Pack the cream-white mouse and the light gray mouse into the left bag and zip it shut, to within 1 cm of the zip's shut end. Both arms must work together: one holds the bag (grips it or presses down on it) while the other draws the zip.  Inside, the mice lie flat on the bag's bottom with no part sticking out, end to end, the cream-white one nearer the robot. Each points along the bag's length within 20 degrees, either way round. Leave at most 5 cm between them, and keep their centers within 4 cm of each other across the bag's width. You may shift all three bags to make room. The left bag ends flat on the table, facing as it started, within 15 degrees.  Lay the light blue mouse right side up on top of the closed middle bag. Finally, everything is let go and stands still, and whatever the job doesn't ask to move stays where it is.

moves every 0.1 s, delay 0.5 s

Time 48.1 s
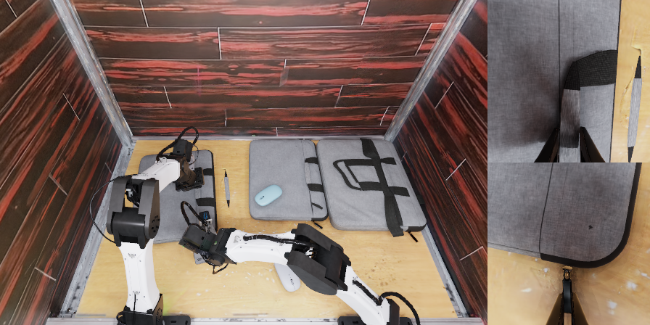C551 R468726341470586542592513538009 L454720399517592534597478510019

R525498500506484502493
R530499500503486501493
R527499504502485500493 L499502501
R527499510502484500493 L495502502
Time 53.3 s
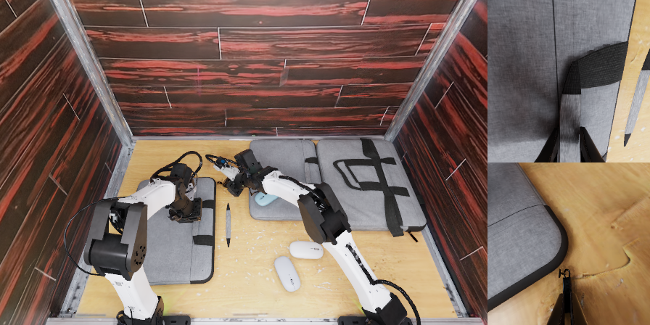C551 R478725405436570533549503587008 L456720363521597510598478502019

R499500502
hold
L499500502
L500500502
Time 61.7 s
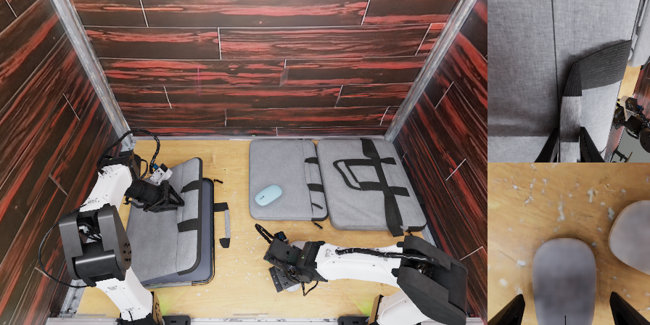C551 R532726320493597523593498536085 L448693361564576509576435504019

R501501501499499500495
R501501501499499500495
R501501501499499500490
R501501500499499500490
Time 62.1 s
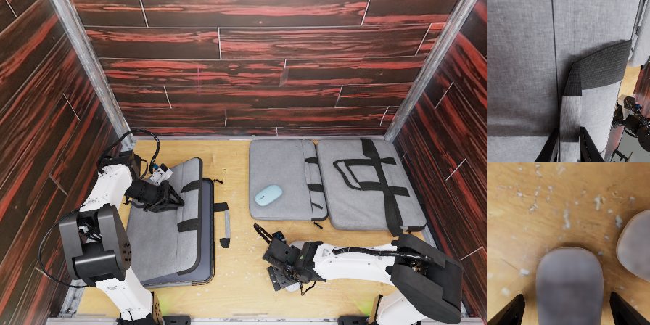C551 R531726321491597523593500536085 L448693361564576509576435504019

R500501500499500500490
R500500499499500500490
R500500500500500500490
R500499500500500500490
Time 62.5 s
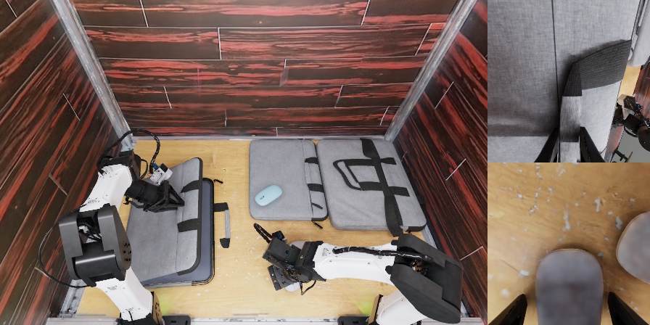C551 R531726321491597523593500536078 L448693361564576509576435503019

R500499500500500500490
R500499500500500500490
R500499500500500500490
R500499500500500500495
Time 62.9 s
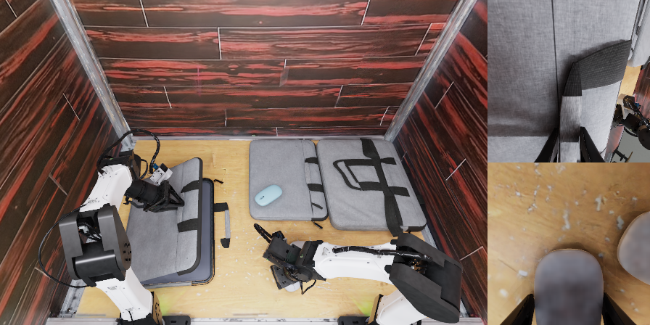C551 R532727321491597522593500537062 L448693361564576509576435503019

R500499500500500500495
R500499500500500500495
R500499500500500500505
hold
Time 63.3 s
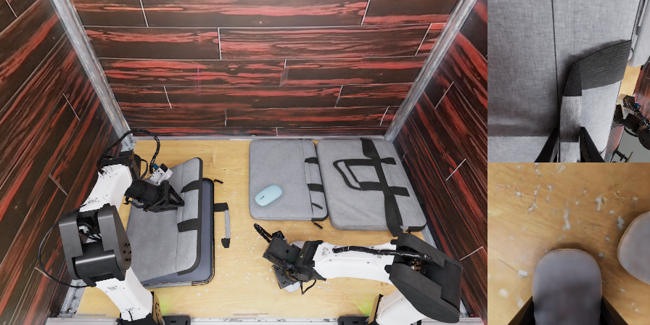C551 R532727321491597522593500537057 L448693361564576509576435503019

hold
R500488500500501501500
R499476500500501503500
R496460503500502505500
R491447506500503507500
R470452522499508514500
R454464533496511519500
R440482544494514523500
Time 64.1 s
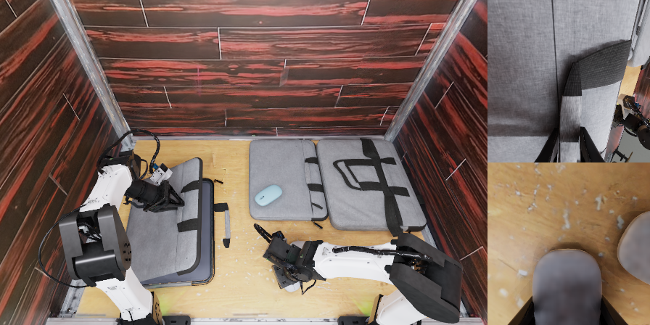C551 R533726320492598521593499537057 L448693361564576509576435504019

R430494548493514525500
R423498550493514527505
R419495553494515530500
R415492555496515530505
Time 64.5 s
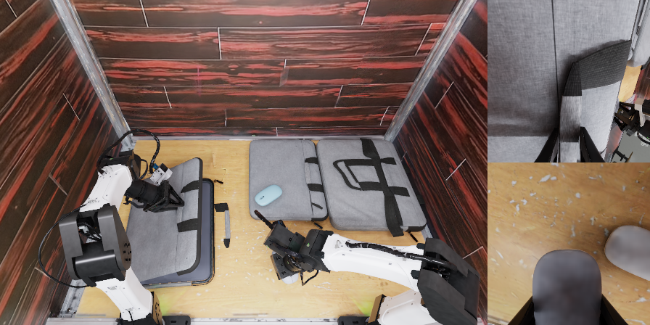C551 R526711327482596522594511531056 L448693361564576509576435504019

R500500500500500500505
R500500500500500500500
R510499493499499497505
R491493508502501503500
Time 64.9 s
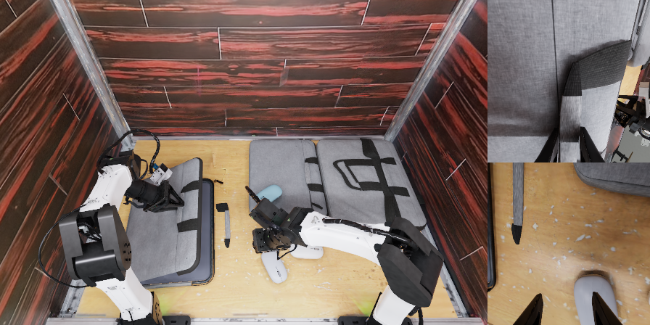C551 R507713342466592519594531515048 L448693361564576509576435504019

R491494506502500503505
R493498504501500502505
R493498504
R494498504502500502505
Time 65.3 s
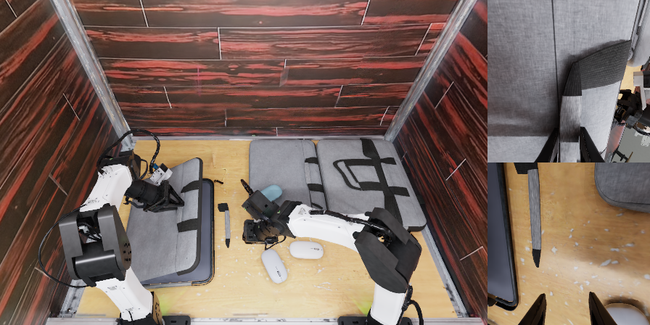C551 R503715345463591517593536510042 L448693361564576509576435504019

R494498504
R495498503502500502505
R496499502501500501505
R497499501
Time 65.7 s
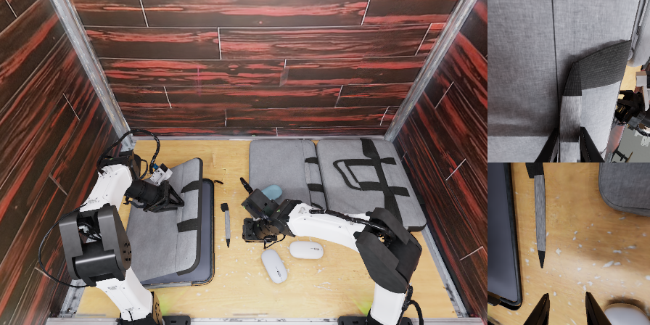C551 R502714345462591517593536511036 L448693361564576509576435504019

R498499501500500500505
hold
R500500500500500500505
R501501499500500500505
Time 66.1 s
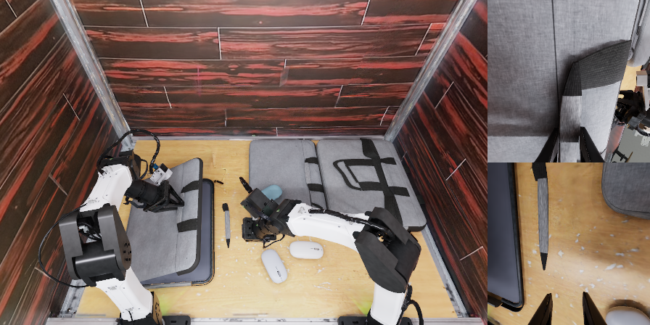C551 R502713346461590518592537511029 L448693361564576509576435504019

hold
R501501499500500500505
R501501499
R501501499500500500505
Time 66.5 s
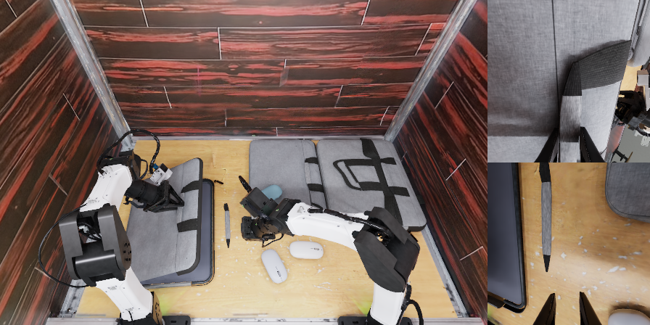C551 R501713346461590519592538511024 L448693361564576509576435504019

R502501499499501500505
R502501499
R502502498499500499505
R501501498
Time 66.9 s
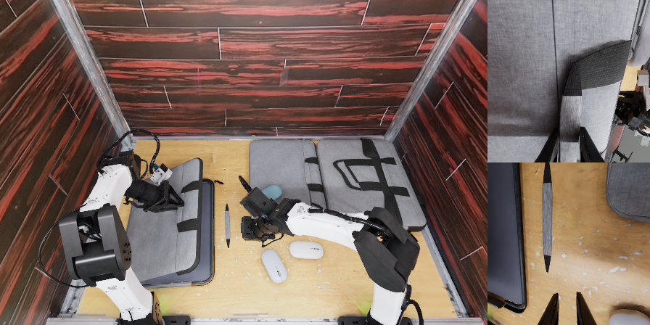C551 R501713347460590519592538511018 L448693361564576509576435504019

R502502498499500499505
R502502499500500499505
R502501499
R502501498500500499505
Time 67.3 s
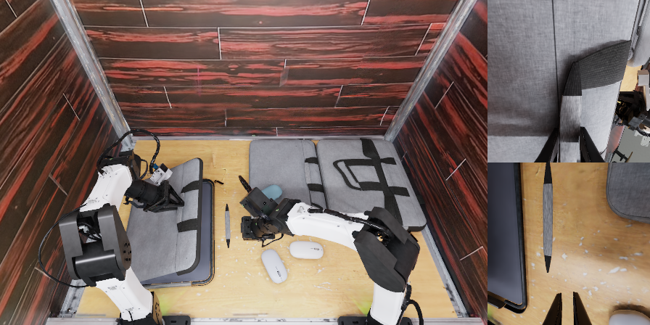C551 R501713347460590519592538511012 L448693361564576509576435504019

R502501499
R502501499500500500505
R501500500500500500505
hold
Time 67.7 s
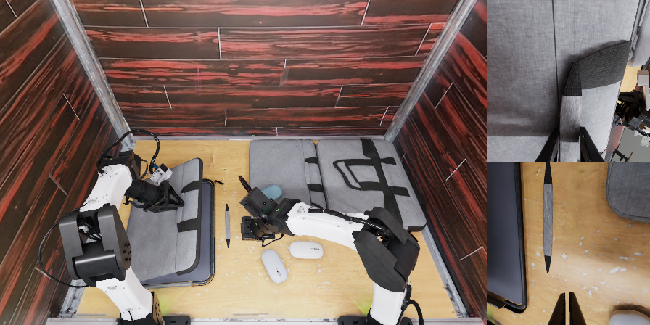C551 R501713347460590519592538511006 L448693361564576509576435504019

R499498501500500500505
R499498501
R499498501
R499498501
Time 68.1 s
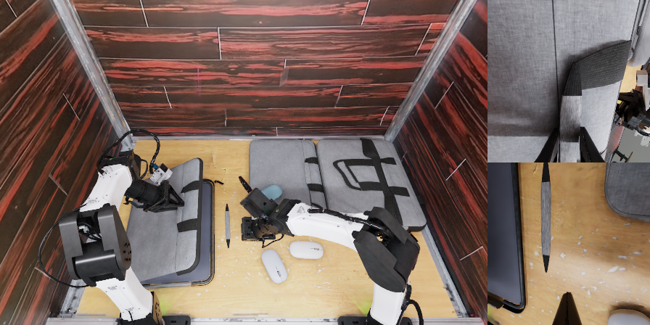C551 R501714346461590519592538511000 L448693361564576509576435504019

R498497502
R498497502
R498497501
R498497502
R498499501
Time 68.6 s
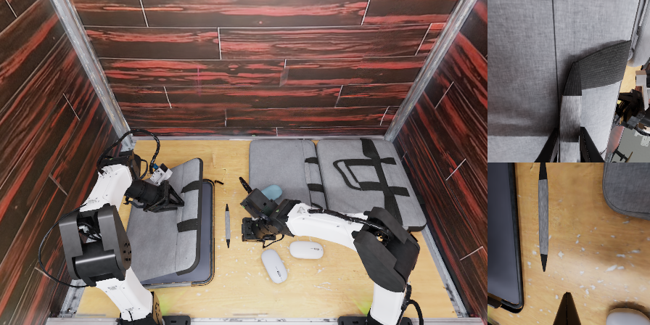C551 R502714346462591518592537511000 L448693361564576509576435504019

hold
hold
hold
hold
R512499488502496494540
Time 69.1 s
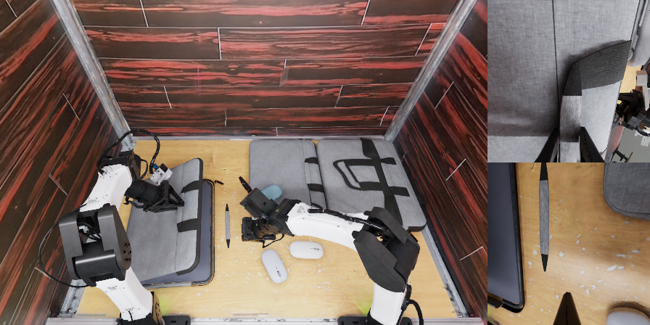C551 R501713346461590518592537511000 L448693361564576509576435504019

R524498475504491489540
R543500455507484479540
R558501438510478472540
R557502443510479473532
R553504455509482475513
R538504478506490482500
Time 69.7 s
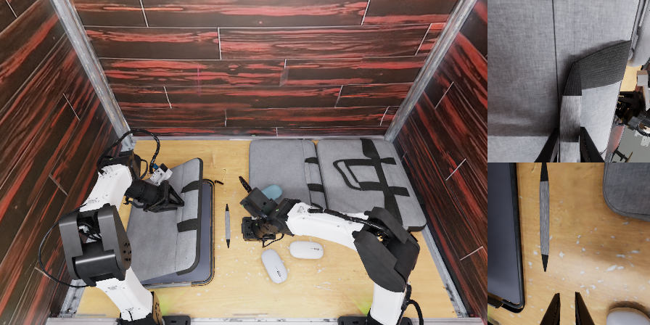C551 R503714345464591518593534512039 L448693361564576509576435504019

R526504490504494488500
R517503497503497493500
R513502497502498495500
R511502496502498496500
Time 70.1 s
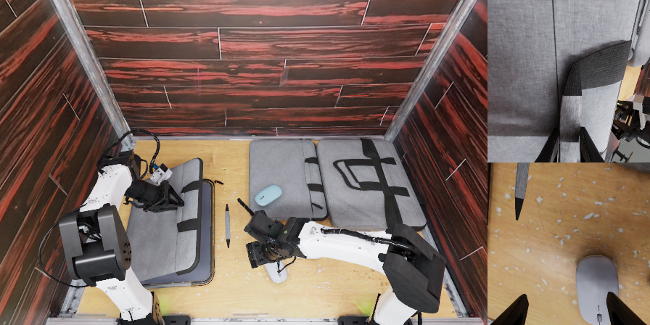C551 R515713327480596520593512534079 L448693361564576509576435504019

R510501496501498497500
R508501496501498497500
R505499498
R502500499
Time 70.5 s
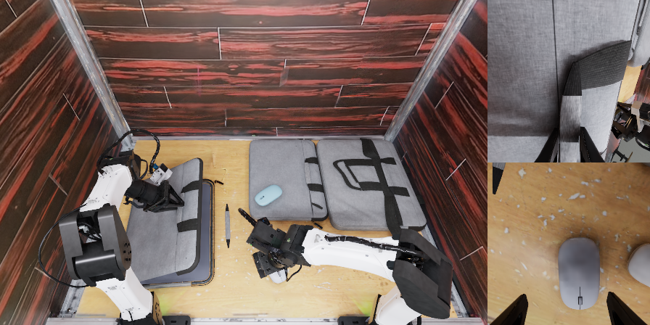C551 R519713325487597522593504537079 L448693361564576509576435504019

hold
hold
hold
hold
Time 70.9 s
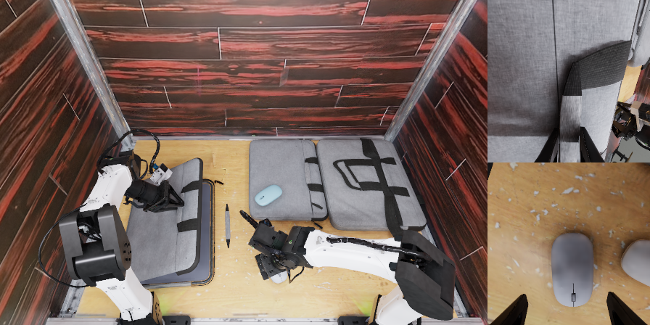C551 R521713324489597523592501539079 L448693361564576509576435504019

R500510503500499501505
R500521505500498501505
R499527508500497501500
R495528510500497502500
R492526512
R492523510
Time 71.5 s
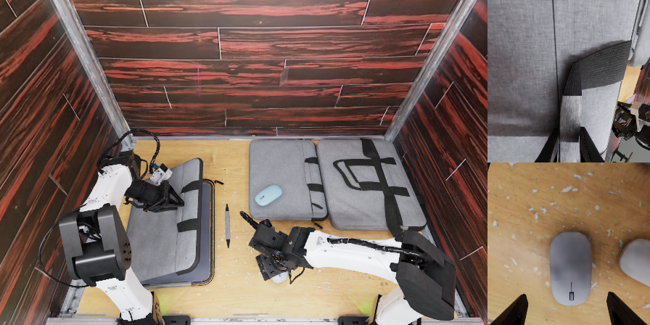C551 R522714324490597523592500539081 L448693361564576509576435504019

R492518508
R493515507
R495511505
R496509504
